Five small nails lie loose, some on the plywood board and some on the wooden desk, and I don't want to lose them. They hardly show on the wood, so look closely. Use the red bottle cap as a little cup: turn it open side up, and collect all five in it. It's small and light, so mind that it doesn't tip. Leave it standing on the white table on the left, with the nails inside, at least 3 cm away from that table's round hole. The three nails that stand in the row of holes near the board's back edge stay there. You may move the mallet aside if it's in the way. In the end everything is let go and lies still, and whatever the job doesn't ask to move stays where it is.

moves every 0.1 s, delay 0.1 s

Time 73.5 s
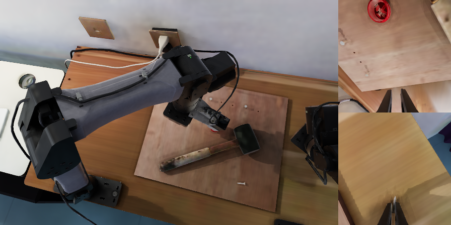C570 R585673287528588538575505434006 L493657302489599506456501410014

R471473506496497507495 L482493499496485488500
R464474505494495508495 L477495499496484488500
R460478506492495508495 L476493501497483488500
R460483504490496508495 L478493501498484487500
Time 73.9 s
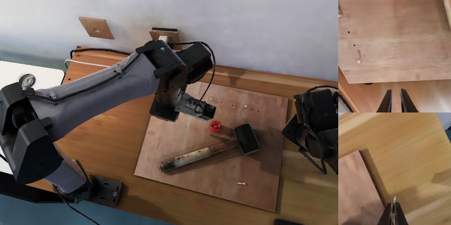C570 R574666290519592535579507439006 L485657303494600502471500404014

R460485502489496508495 L479494500498485487500
R460486502489496509495 L480495500499486488500
R459486502489496509495 L482496500499486488500
R459487503489496509495 L484496500499487488500
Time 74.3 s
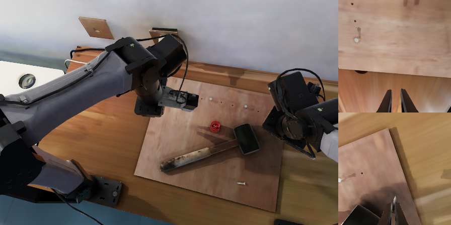C570 R560663292508597524583506445006 L477656305500600501487501401014

R458489502489496508495 L486498500499488488500
R458489502488495508495 L488499500500488489500
R458490501488495508495 L489499499500489489500
R458491502488495507495 L491500499501490490500
